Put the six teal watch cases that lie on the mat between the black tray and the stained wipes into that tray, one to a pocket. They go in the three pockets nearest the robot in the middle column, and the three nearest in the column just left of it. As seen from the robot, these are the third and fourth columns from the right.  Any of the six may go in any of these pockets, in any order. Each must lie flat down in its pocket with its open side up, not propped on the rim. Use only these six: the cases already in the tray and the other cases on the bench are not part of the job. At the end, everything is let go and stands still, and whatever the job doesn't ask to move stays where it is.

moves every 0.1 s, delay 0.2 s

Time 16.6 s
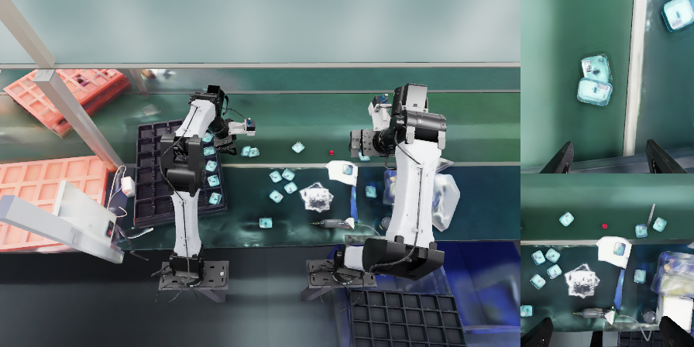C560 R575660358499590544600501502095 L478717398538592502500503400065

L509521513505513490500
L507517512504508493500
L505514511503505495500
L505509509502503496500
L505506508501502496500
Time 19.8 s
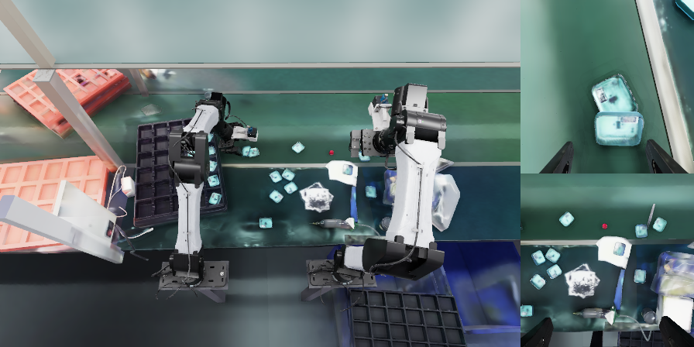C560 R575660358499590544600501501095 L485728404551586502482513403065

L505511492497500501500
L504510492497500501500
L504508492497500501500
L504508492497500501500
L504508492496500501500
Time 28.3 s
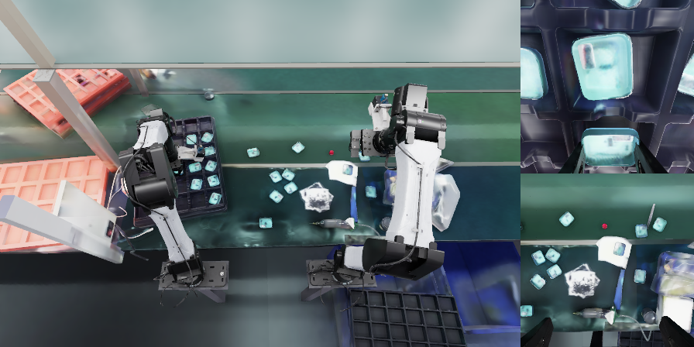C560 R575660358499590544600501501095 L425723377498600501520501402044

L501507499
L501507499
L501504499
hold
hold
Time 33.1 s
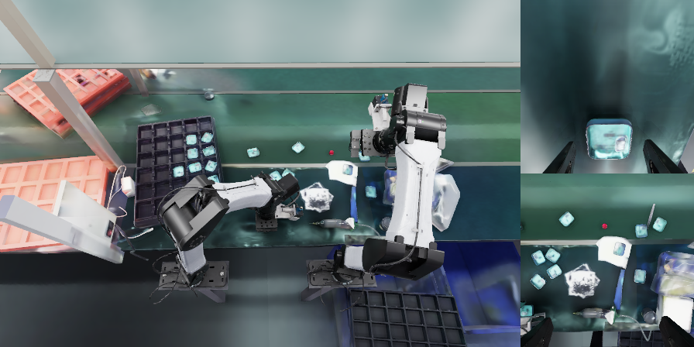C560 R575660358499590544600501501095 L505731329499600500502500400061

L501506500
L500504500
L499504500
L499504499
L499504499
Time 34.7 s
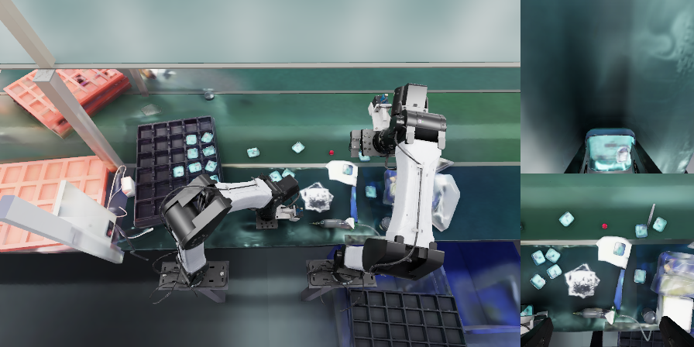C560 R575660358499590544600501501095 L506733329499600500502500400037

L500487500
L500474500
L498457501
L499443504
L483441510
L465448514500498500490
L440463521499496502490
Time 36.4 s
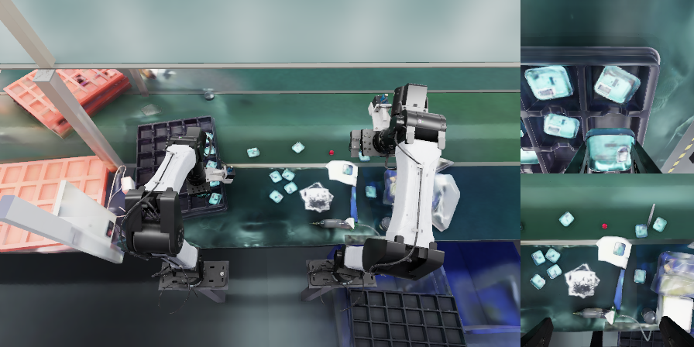C560 R575660358499590544600501501095 L447714351500600496521497402037

L456511528504505501490
L473508520504505501490
L485504514504504501490
L492499511504503501490
L494496509503501501490
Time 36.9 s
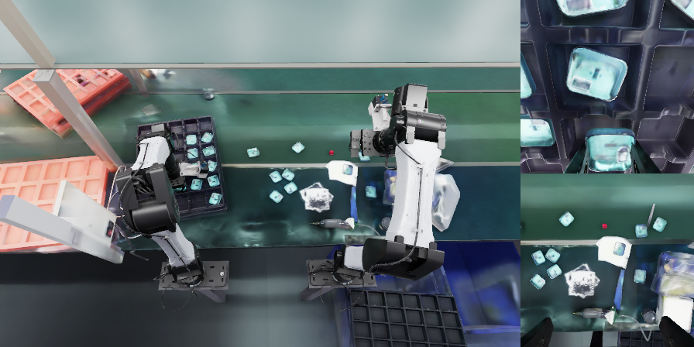C560 R575660358499590544600501501095 L431720358501600496519496402037

L495495506
L496495505
L496495505
L496495505
L497495504
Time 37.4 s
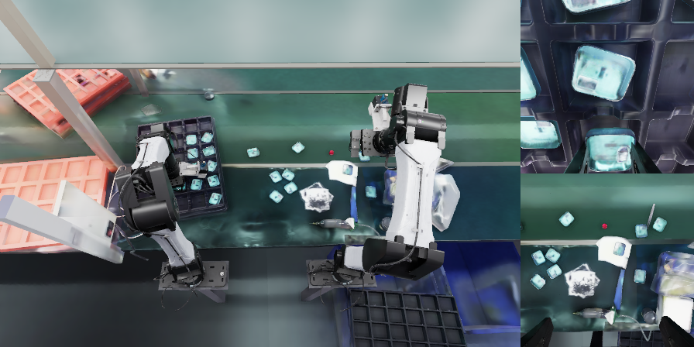C560 R575660358499590544600501501095 L430720359500600498518498402037

L498497502
hold
hold
hold
hold
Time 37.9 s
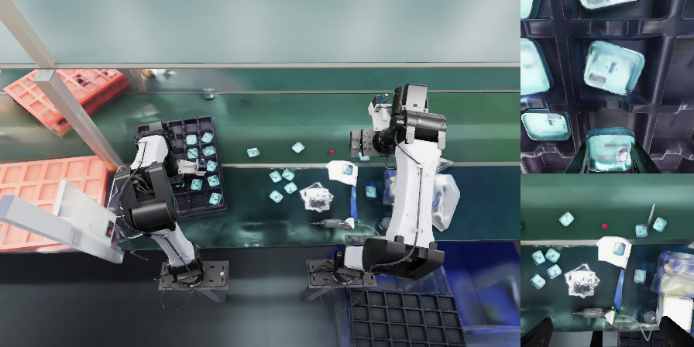C560 R575660358499590544600501501095 L429719360500600500519500402037

hold
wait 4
L500503500
L500506501
L500509501
L500512501
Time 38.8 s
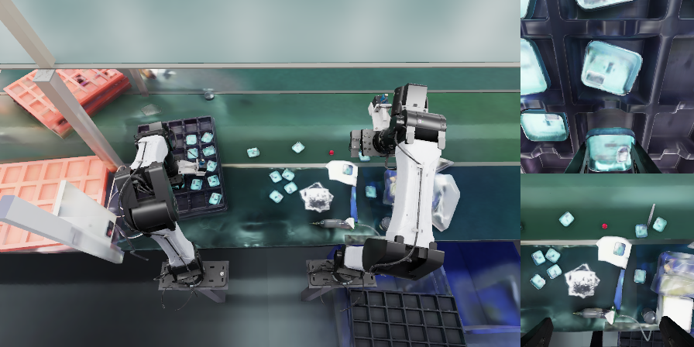C560 R575660358499590544600501501095 L429719360500600499519499402037

L500513501
L501514499
L501515498
L501515498
L501515499
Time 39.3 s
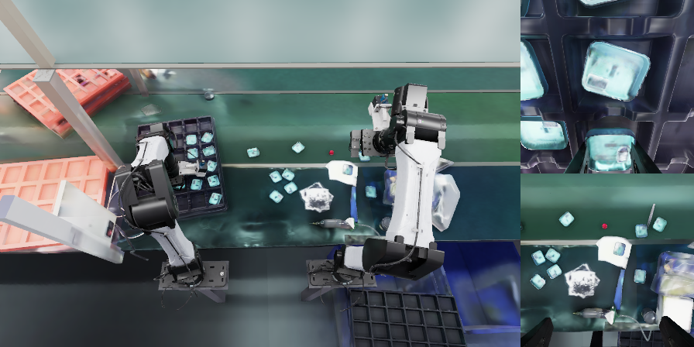C560 R575660358499590544600501501095 L429722360500600499519499402037

L501515499
L501512499
L501509499
L501506499
L501506498
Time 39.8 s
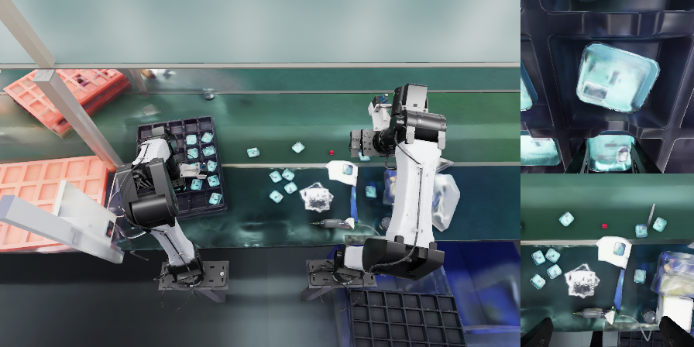C560 R575660358499590544600501501095 L429725360500600499519499402037

L501506498
L501506498
L501504499
L501503499
L501503499
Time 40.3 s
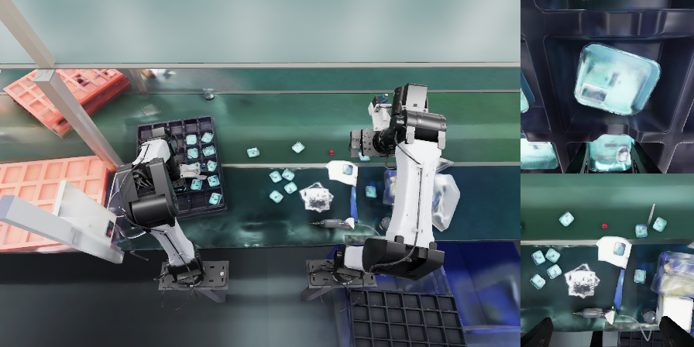C560 R575660358499590544600501501095 L429726360500600499519499402037

L500502499500500501514
L500501499500500500506
L500492499500500500505
L500484499
L503473501501501501500
L505462500
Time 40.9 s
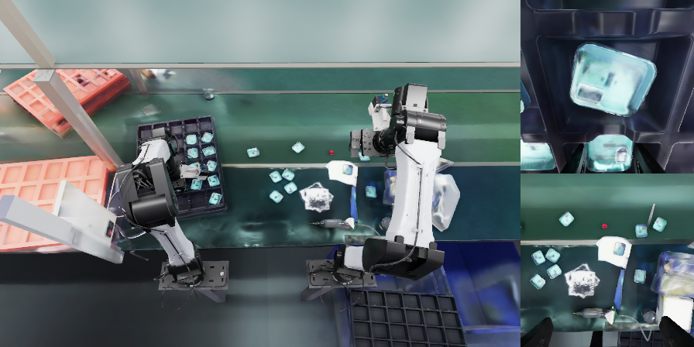C560 R575660358499590544600501501095 L429726360500600498518498402042

L522458498502507500500
L539458495502511500500
L563467490500518500516
L575475488499521500516
L580481487500522500509
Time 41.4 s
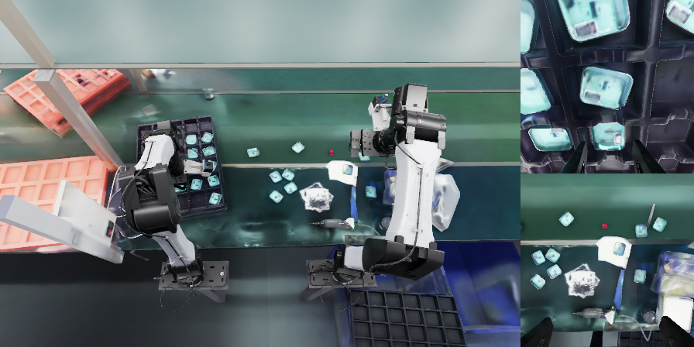C560 R575660358499590544600501501095 L440716360499600500506500400049

L580485487500522499500
L578486489501521499500
L579486491502520499500
L580494492501520499500
L580504491499521500500
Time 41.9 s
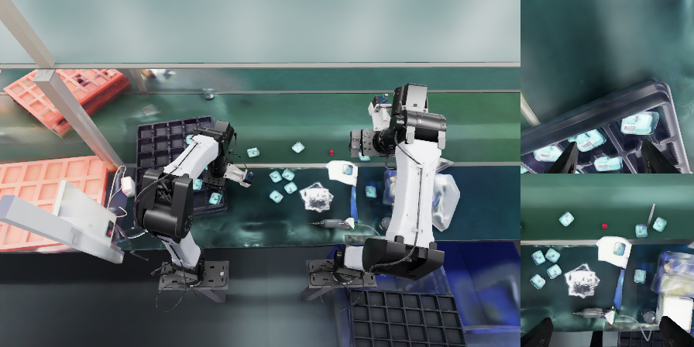C560 R575660358499590544600501501095 L474713357499600500469500405057

L577516491499520500500
L576522493500520500500
L565526496501516499500
L555526500502513498500
L535520504502507497500
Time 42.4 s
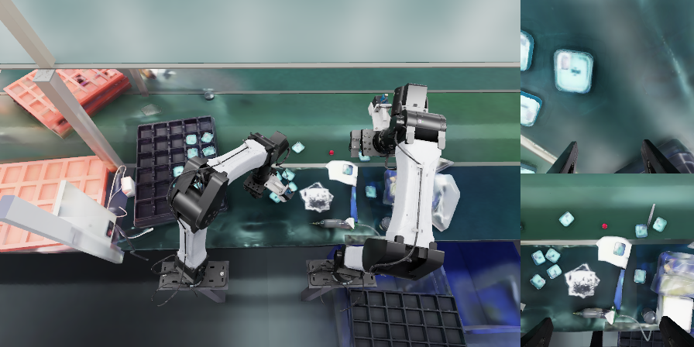C560 R575660358499590544600501501095 L506722353497600498440496420057

L521513506503504497500
L512503507503501497500
L509498505502501497500
L505497503
L504497502
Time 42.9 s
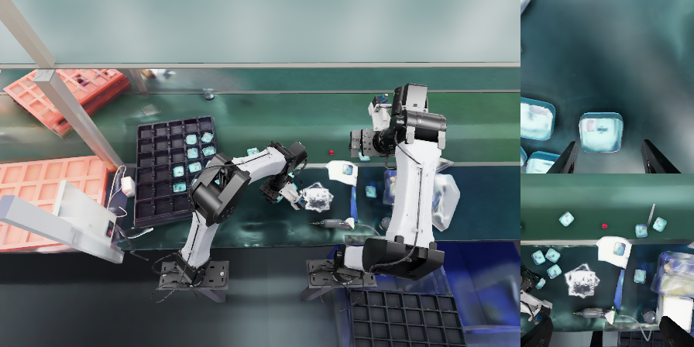C560 R575660358499590544600501501095 L514729354498600500435498424057

L503497501
L503497501
L503497501
L503497501
L502498501
hold
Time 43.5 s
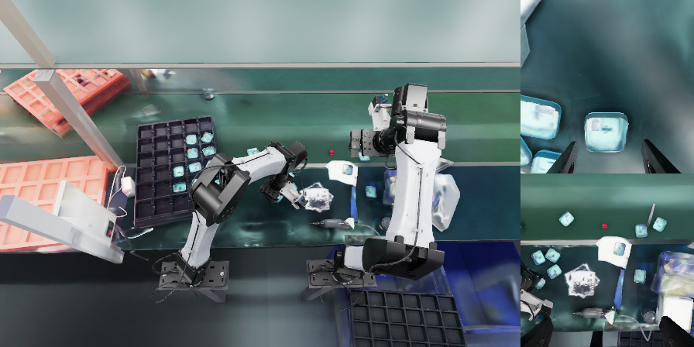C560 R575660358499590544600501501095 L515729354499600501435500424057

hold
L499500498
L499500498
hold
hold
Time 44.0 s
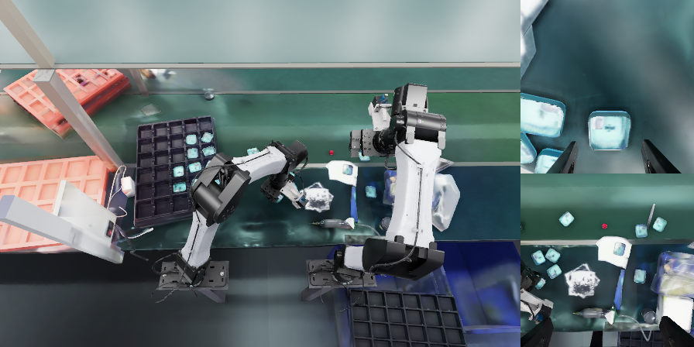C560 R575660358499590544600501501095 L515729354499600500435499424057

hold
L500503499500501500500
L500506498500503500500
L500506498
L500509499
L499512498
L499514498
L499515498
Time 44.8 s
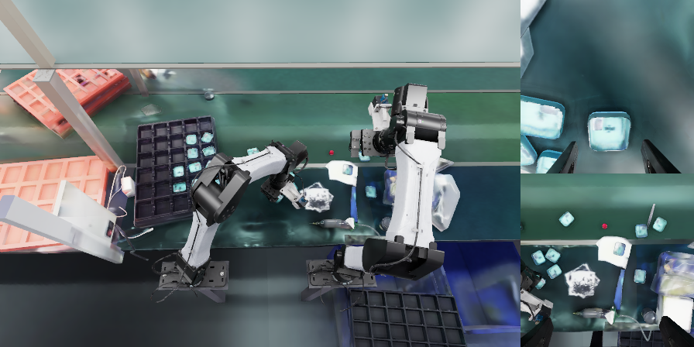C560 R575660358499590544600501501095 L515729355499600500433500426057

L500511499
L500508499
L499506498
L499506498
L499505498
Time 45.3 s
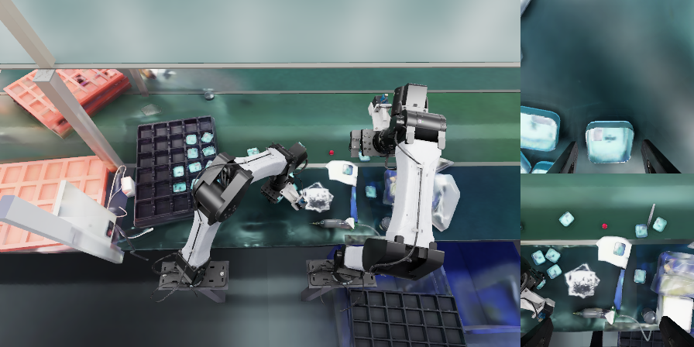C560 R575660358499590544600501501095 L515732355499600500433499426057

L499504499
L500502499
hold
hold
hold
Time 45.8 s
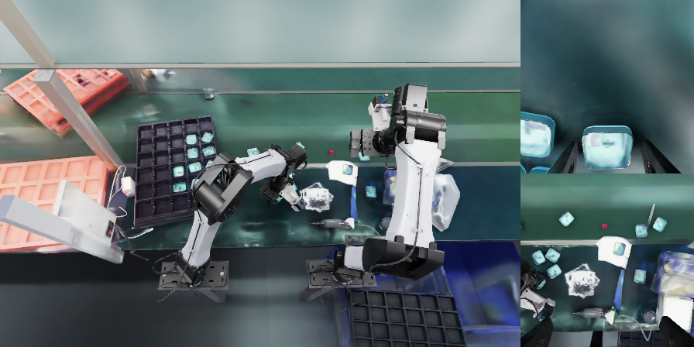C560 R575660358499590544600501501095 L515733354499600500433499426057

hold
L500500500500500500460
L500500500500500500460
L500500500500500500462
L500499500500500500464
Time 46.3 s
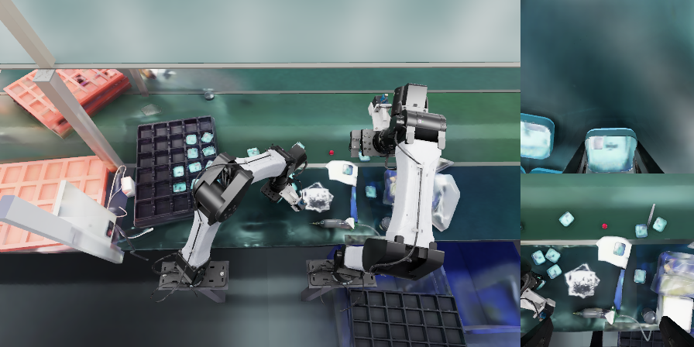C560 R575660358499590544600501501095 L515733354499600500433499426037

L500499500500499500464
L500499500500500500464
L500487500
L500474500
L498458500500499500490
L497443502
L480440500502493498490
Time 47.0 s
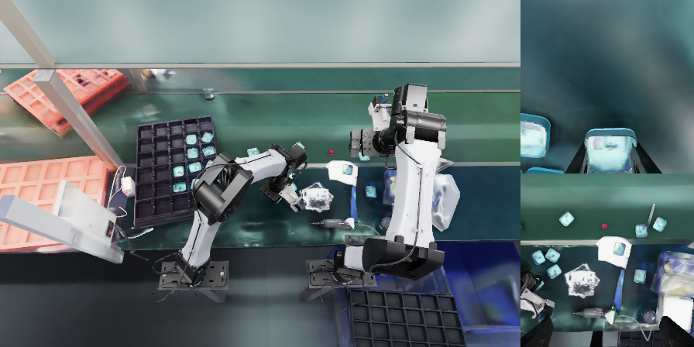C560 R575660358499590544600501501095 L514731354497600499433497426037

L462442497501487498490
L437456493500480500490
L421470491499474501490
L414484488498472502490
L417489490499471501490
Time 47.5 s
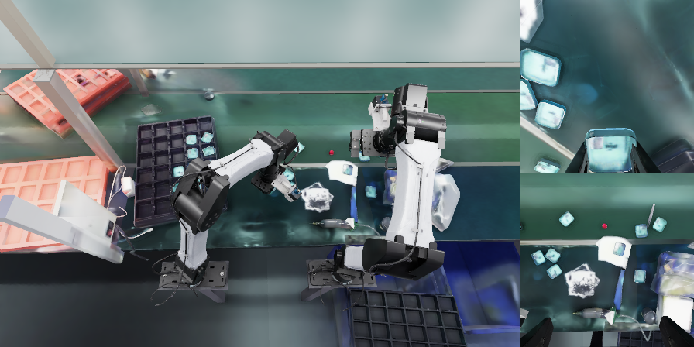C560 R575660358499590544600501501095 L500713353500600500445500417037

L419491492501472500490
L421492493502472499490
L421495493502473499490
L422499493502475500490
L424506492501477500490
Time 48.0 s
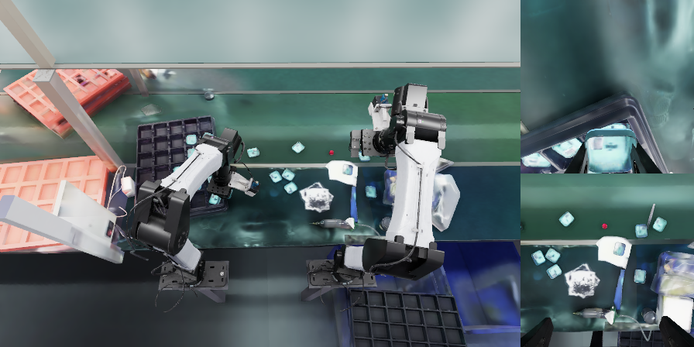C560 R575660358499590544600501501095 L465712348499600498483498401037

L427510493502478500490
L440512497503483500490
L452512500504488501490
L471509504505495501490
L484509504503498501490
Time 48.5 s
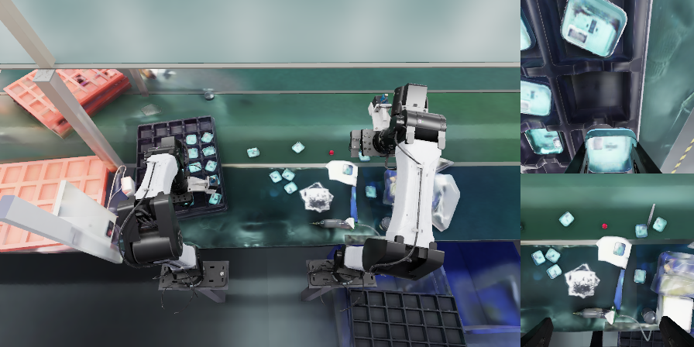C560 R575660358499590544600501501095 L436717342500600496517496402037

L492505504
L495502503
L496500502
L496500501
L497500500
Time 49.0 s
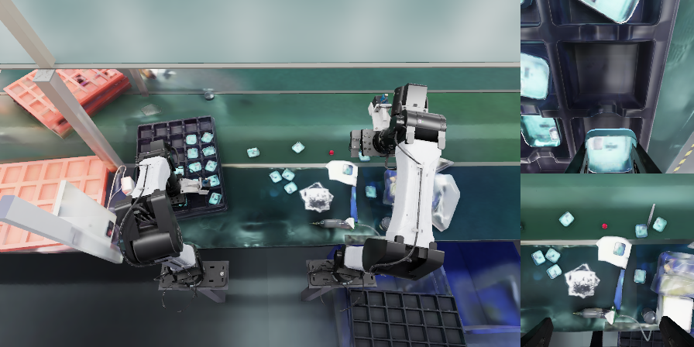C560 R575660358499590544600501501095 L433719343500600498518498402037

L497500500
hold
hold
hold
hold
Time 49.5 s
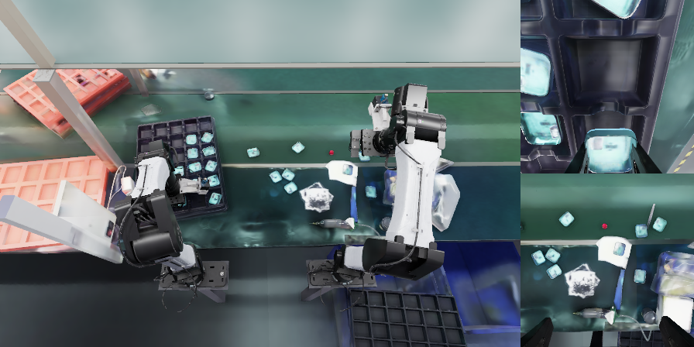C560 R575660358499590544600501501095 L433719343500600499519499402037

hold
L500502500
L499506501
L499508501
L499510502
L499510502
L499511502
L499511501
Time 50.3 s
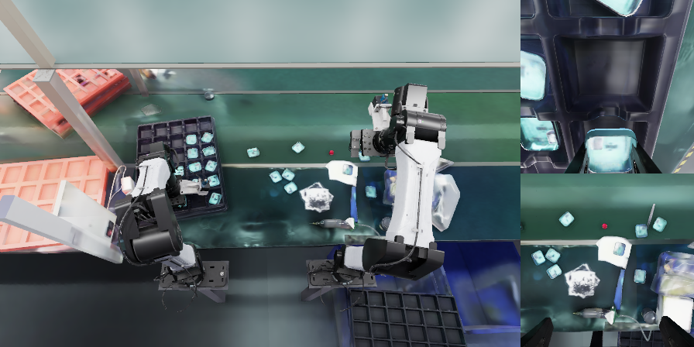C560 R575660358499590544600501501095 L433722343500600499518499402037

L499511502
L499511502
L499510502
L499507502
L499504502
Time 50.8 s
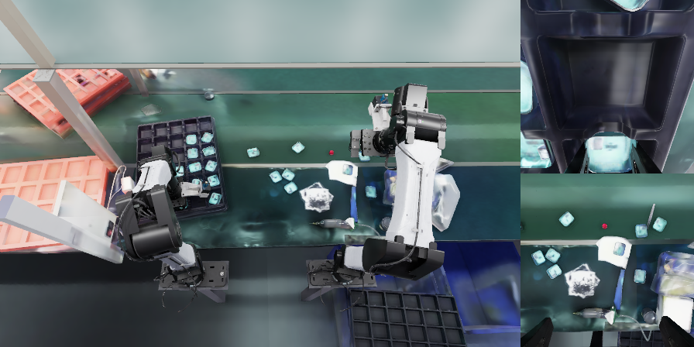C560 R575660358499590544600501501095 L433726343500600499518499402037

L499504502
L499504502
L499504502
L499504502
L499504502
L499504501
L500502501501500500514
L500500501501500500506
L499492501501500500505
L500484500
L502474501
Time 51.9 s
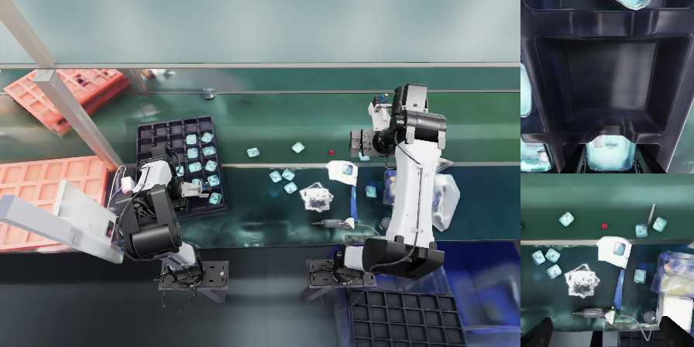C560 R575660358499590544600501501095 L433726343500600499518499402042

L504464501
L522462504500497500500
L539466504500495500500
L562475505499492499515
L572481505498487499515
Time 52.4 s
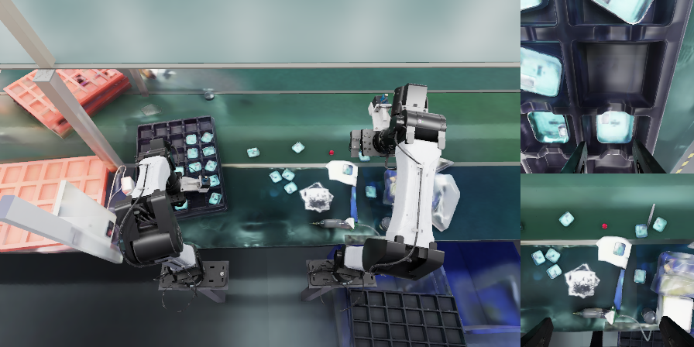C560 R575660358499590544600501501095 L437716346499600501517501401042

L578486508499483499508
L579490511499480499500
L579495512499478499500
L579496513500478499500
L581496514500478499500
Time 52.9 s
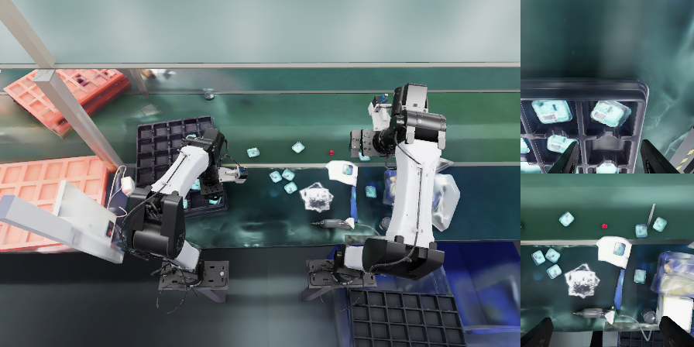C560 R575660358499590544600501501095 L469712350500600500523500403056

L581496514501479499500
L581502514500479499500
L581507513500480499500
L579517512500481499500
L577525511500482499500
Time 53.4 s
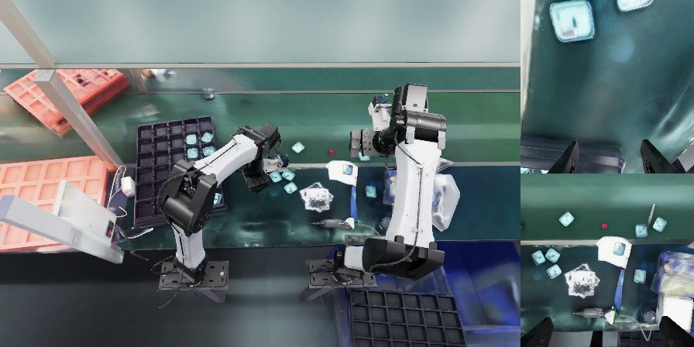C560 R575660358499590544600501501095 L503714358500600501539501408056

L563530508500484499500
L552531508501486499500
L533524506501489499500
L522517506502492498500
L514508505502495498500
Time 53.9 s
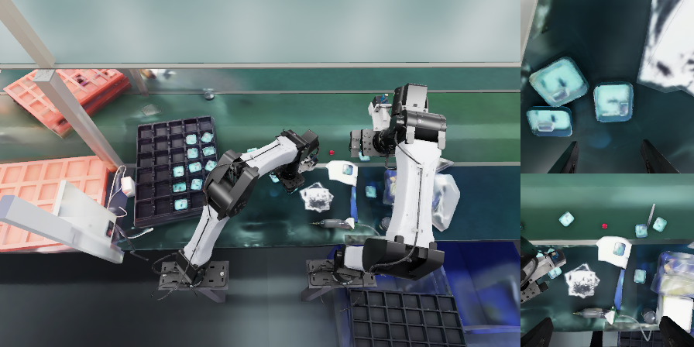C560 R575660358499590544600501501095 L526727361499600499552500414056

L511502504502497498500
L510501503502498498500
L509501503
L509500503
L508501502
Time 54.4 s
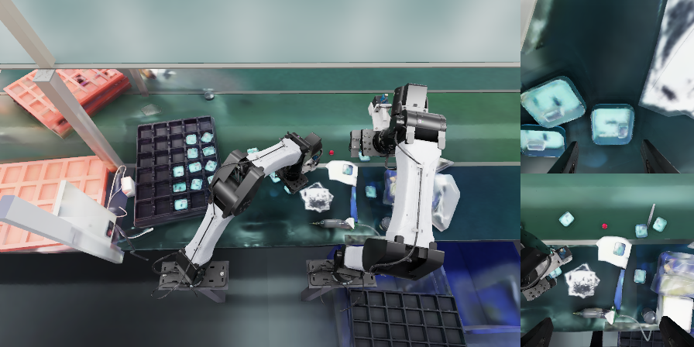C560 R575660358499590544600501501095 L527728362500600500555500416056

L507500501
L505500501
L503500501
hold
hold
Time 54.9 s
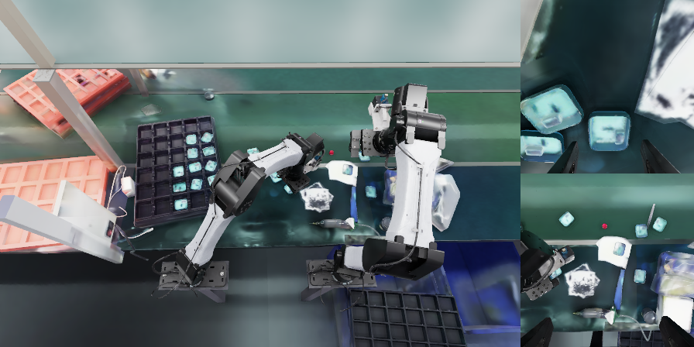C560 R575660358499590544600501501095 L529729362501600501556500417056

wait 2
L499503499499501501500
L498506499499503502500
L498505499499503502500
L497506498499503502500
L497506498499502502500
L498505498
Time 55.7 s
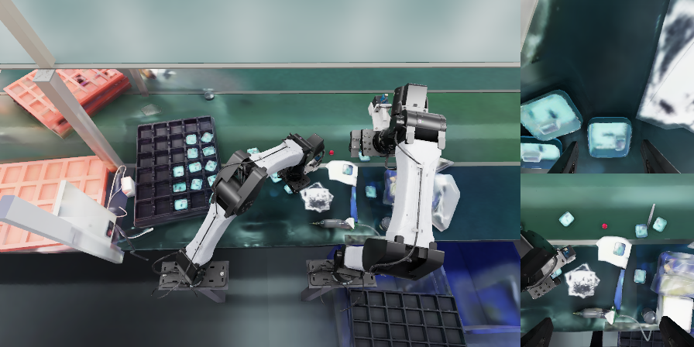C560 R575660358499590544600501501095 L529730362500600500555500417056

L497507498498502502500
L497508497498502502500
L498506498499502502500
L498503498
hold
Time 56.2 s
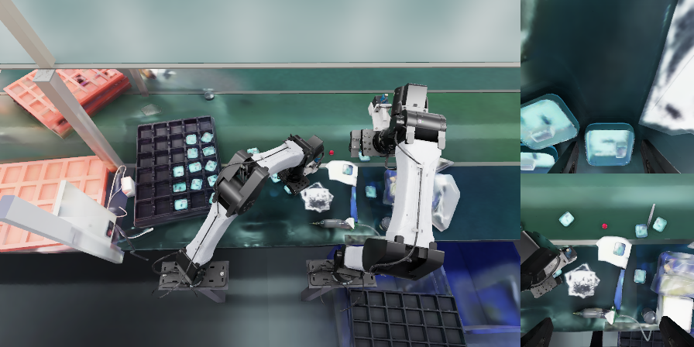C560 R575660358499590544600501501095 L529733362498600499555500417056

hold
hold
hold
hold
hold
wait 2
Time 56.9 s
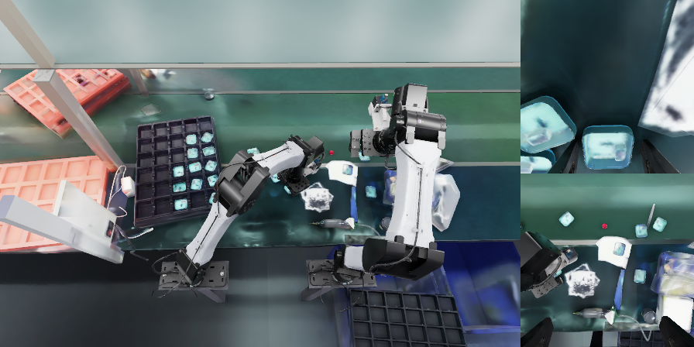C560 R575660358499590544600501501095 L529733361498600498554500416056

hold
hold
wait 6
L499499500499500500460
L499499500499500500460
L500499499499500500463
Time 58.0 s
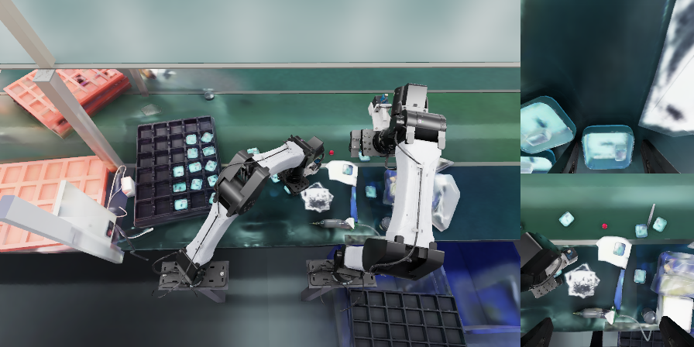C560 R575660358499590544600501501095 L529733362498600499554500416038

L500499500499500499464
L500499500499500499464
L500499500500500499464
L501487500
L501474500
L501457500
L504443502
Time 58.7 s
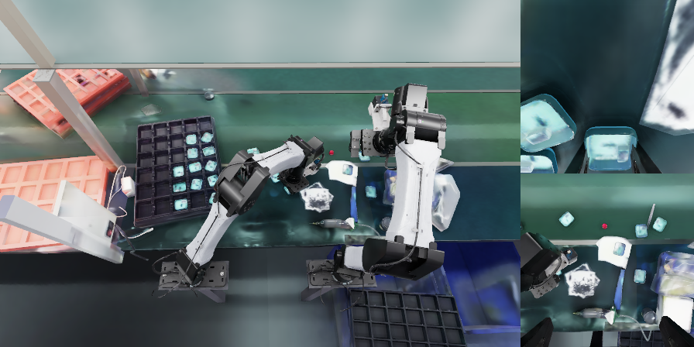C560 R575660358499590544600501501095 L528733361496600497553500415037

L498440503
L490442501
L467455502500503499490
L448465506500504499490
L427477510500506499490
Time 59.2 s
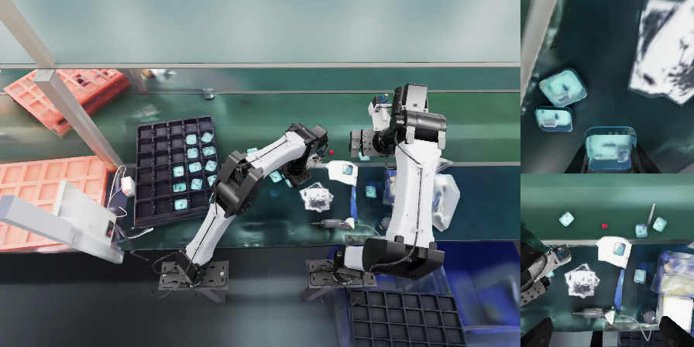C560 R575660358499590544600501501095 L527716361497600498552500415037

L419484512501508498490
L421489515503511497490
L425491518504513496490
L426492519505514496490
L425493519505514496490
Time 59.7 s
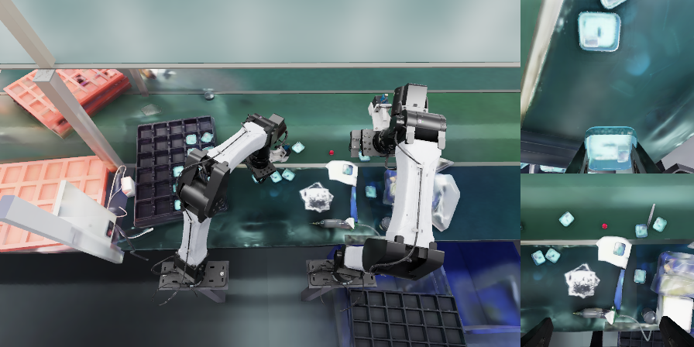C560 R575660358499590544600501501095 L492712363495600494549497413037

L423493518505515497490
L423493518506515497490
L422494518506516498490
L421494517505516498490
L421497517505517499490
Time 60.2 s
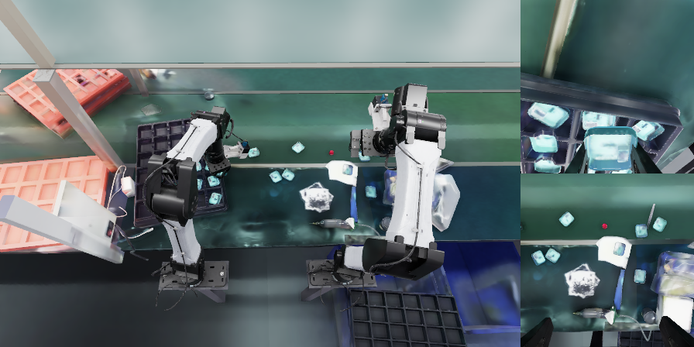C560 R575660358499590544600501501095 L458711367498600495541496409037

L420500516504517499490
L422507519504517500490
L423514521504516500490
L437519518503515500490
L449519516503513500490
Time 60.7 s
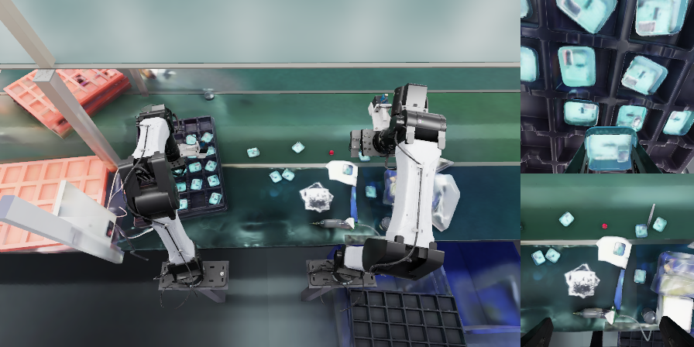C560 R575660358499590544600501501095 L424713370500600497530497405037

L469514514503511501490
L483510513504508501490
L492504511503505501490
L495501509503503501490
L497501507
